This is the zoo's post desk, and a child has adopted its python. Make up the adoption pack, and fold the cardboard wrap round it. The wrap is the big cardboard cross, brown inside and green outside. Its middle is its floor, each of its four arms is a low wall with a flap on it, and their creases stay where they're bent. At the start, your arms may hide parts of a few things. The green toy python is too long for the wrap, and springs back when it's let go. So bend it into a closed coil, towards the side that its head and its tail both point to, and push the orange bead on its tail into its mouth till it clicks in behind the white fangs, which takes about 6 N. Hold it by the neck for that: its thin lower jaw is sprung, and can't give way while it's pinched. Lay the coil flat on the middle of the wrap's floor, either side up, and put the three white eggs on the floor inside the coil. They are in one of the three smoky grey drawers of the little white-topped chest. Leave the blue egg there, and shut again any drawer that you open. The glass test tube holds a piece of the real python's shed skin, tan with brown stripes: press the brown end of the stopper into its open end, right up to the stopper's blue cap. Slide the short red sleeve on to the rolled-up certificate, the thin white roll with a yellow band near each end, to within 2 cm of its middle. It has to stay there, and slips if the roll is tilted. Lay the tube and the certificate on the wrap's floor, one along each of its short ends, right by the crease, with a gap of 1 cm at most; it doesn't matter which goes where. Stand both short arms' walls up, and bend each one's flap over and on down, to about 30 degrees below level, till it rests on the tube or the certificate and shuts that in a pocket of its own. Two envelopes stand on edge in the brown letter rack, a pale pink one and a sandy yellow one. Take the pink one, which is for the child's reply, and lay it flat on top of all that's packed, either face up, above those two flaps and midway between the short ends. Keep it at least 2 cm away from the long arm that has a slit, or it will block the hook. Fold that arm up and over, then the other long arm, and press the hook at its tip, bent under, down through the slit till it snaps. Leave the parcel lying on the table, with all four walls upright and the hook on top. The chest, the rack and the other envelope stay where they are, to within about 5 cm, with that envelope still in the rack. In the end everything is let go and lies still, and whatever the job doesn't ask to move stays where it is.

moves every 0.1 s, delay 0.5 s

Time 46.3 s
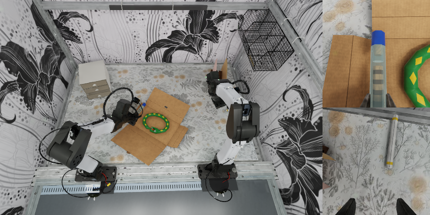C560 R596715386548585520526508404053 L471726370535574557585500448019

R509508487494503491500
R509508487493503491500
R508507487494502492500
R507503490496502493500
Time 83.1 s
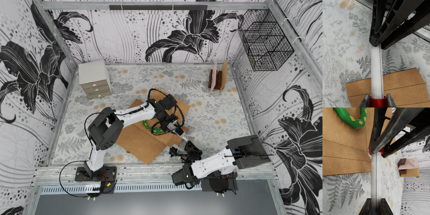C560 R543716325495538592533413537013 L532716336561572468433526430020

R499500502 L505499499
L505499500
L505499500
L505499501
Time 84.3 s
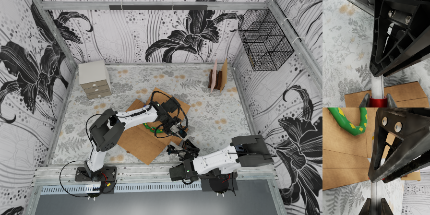C560 R540716328494538592533414538013 L535716333561572467433525430020

hold
L501499501501500500533
L500499500501500500533
L500499500501500500526
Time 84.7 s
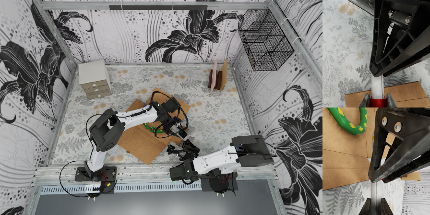C560 R540716328494538592533414538013 L535716333561572468433525430020

R499497500 L496503498
R498496500 L495504498
R498496500 L495504498
R498497500 L495504498
R498497501 L492502499
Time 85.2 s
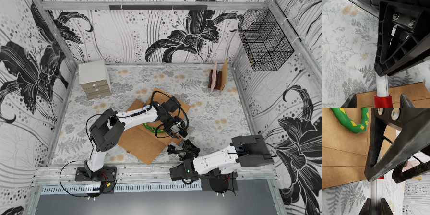C560 R541717328494539592533414539013 L537715333563571469434528431051

R498497501 L490500500498500502500
R498497501 L486493503
R498497500 L482486506
R497498501500503502490 L477478513500497499500
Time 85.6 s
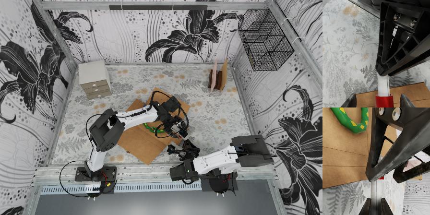C560 R541717328494539592534414539013 L537715334563571469434528431052

R497499501498506504490 L475472516500495497500
R494502502494514508490 L466477521501486493500
R493506503491520512490 L457486524500478491500
R491510504487526516490 L447496528499468488500
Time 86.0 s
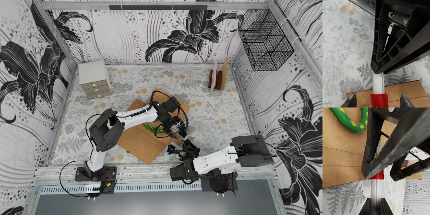C560 R541717328494539592534414539013 L535715333561572468433526430052

R491513503485530519490 L448496537500461485500
R491515502485532522490 L446496542501456483495
R491516501486533523490 L446494547503454482495
R491516500488534524490 L445493549504453482495
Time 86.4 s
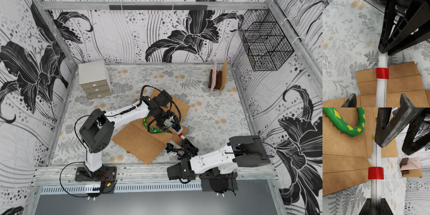C560 R539716328497540592538415538013 L528709339565572474438529427052

R491515499489534524490 L443492550505452482500
R490515499491534525490 L441491550505452482500
R490515499493535525490 L437491550506451482500
R490515499496535525490 L435490550506451482495
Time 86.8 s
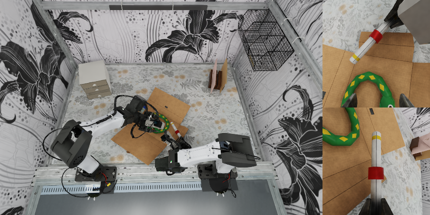C560 R534717331513550586562429532013 L505711343575566498471529409050

R489515499498535525490 L432490549507451482495
R489514499500535525490 L430489548507451483500
R489513500502535525490 L428488546508450483500
R489513500503533522490 L426491544507450483500
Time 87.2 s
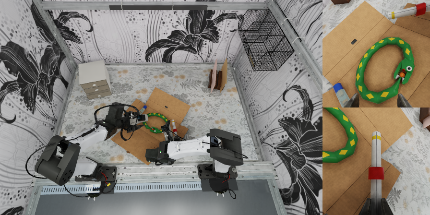C560 R527720333526564573588453510013 L482714354573555540527530409046

R491512500504530520490 L424494542506449484500
R494511498502523514490 L421495540506449484500
R498509497501518510490 L420495538507448485500
R501507497499511505490 L422495537507450486500
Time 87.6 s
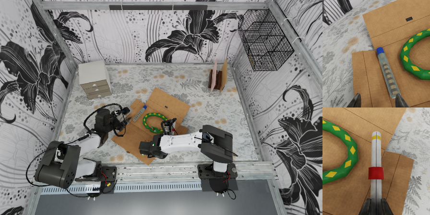C560 R523722334530570564595474484013 L463716364555547569566526430041

R503506496497507502490 L425492537508452487500
R505506496496504499490 L441487531509462490500
R504506496496503499490 L455488522508472493500
R504506496496502498490 L472491512506482496500
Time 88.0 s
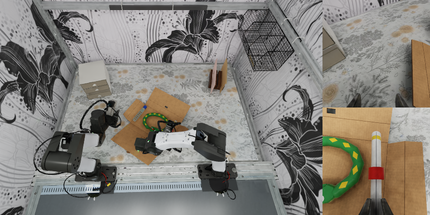C560 R518724336531574560589498455013 L438720374517543589596514475041

R504506496496502498490 L482493507505489497500
R504505497497501498490 L488495505504493499500
R503503498 L490495504503495499500
R501501499 L491496504503495500500
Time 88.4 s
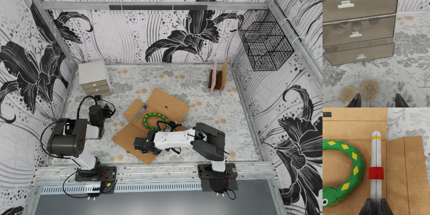C560 R517724336532575559586503449013 L419721383484541590599504516041

L492496504503496500500
L494496504503497500500
L496495504503498500500
L498495503
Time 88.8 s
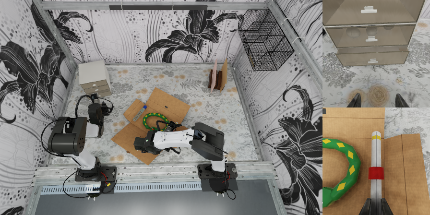C560 R518726335533576556585501448013 L416720384477540589597501524041

L500496502
hold
hold
hold
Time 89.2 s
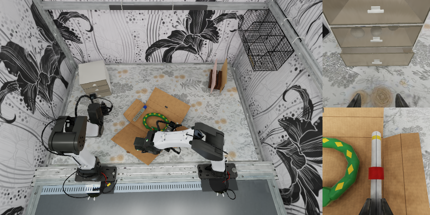C560 R518726335534576556585500448013 L414720385475539588596500527041

hold
R500502501 L499501506
R500505501 L498501513
R500510502500501500490 L494500529498501500500
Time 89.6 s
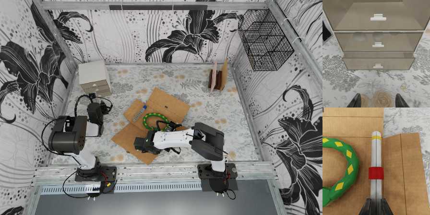C560 R518726335534576556585500448013 L413719385474537589596500528041

R500515503 L491499540
R500516502 L490500540
R500516501 L493505533496502501500
R500513500 L497510521495502501500
R500510500 L499512515494502501500
R500507500 L500510509495503501500
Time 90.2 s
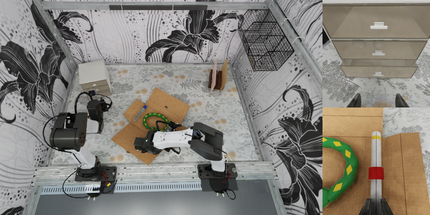C560 R518727335535576555585499448013 L411718392472536589595499530041

R501505500 L499509505496503501500
R501505500 L500509502496502500500
R501505500 L501508501496502500500
R501503500 L501506500497502501500
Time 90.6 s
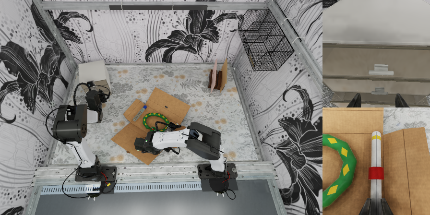C560 R518730336535576555585499447013 L408716404471534589595499531041

L501506500497502501500
R500501500500500499514 L501506500497502501500
R500500500500500499511 L501506500497502500500
R500500500500500499509 L501505500497502500500
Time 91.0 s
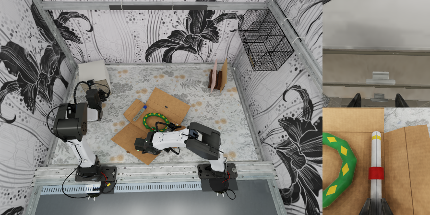C560 R518731336535576555585500447013 L407717405472535589595499530041

L501505499
L501503499
L501502499
L501501500500500500460
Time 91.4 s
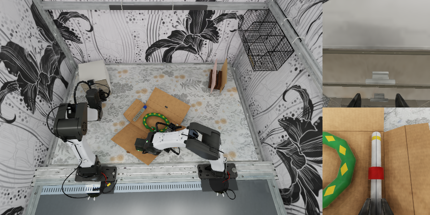C560 R519732336535576555585500447019 L407717406472536589595500530041

L500500500500500500460
L500500500500499500481
L500499500500499500481
L500499500500499500481
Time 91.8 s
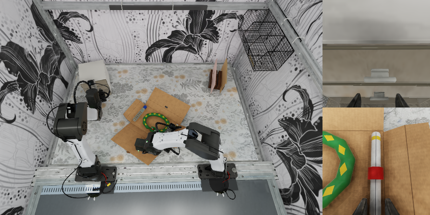C560 R519732336535576555585500447024 L407718406473538589596500529041

R500496500501500501500
R500493500501500502500
R501482500502499506500 L502499497501500500490
R502472501502498511500 L504498494
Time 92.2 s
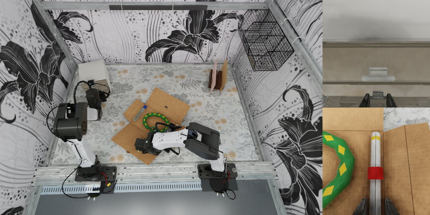C560 R519732336535576555585499447024 L408718406474538589596500529021

R516462505498493512495 L505498484
R530459510493487512495 L506498475
R549465517486481508491 L508499466
R559472520481474505493 L508499464
R562477520479469503492 L508499464
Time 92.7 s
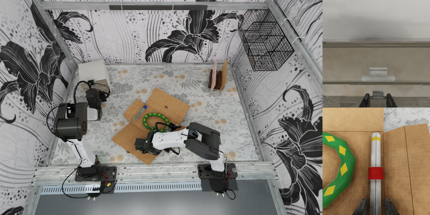C560 R519731336534576555585500447024 L408718406474538589596500529021

R561479519478464503495 L508499464
R557479518478461503500 L508499464
R555480517478459503500 L508499463
R551479518479459504494 L508499464
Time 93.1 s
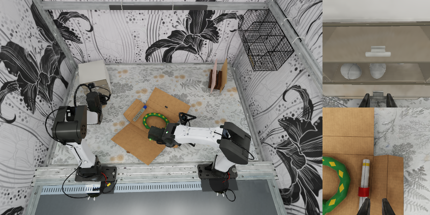C560 R532717341522582552588506453015 L409718399474538589596500529021

R548473522483460507495 L508500466
R534478520489467507500 L506500473
R521484516493473506500 L505500479
R502491508497479505500 L502499487
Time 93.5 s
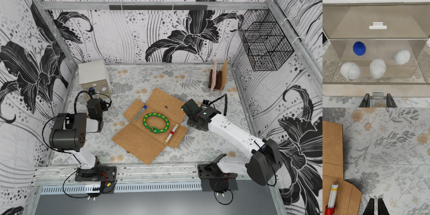C560 R555710350514591539594500465006 L412718390474538589596500528021

R493494506500485505500 L501499491
R491496505503491505500 L500499494
R492495506505495504500 L500499494
R493495508506496504500 L501499494
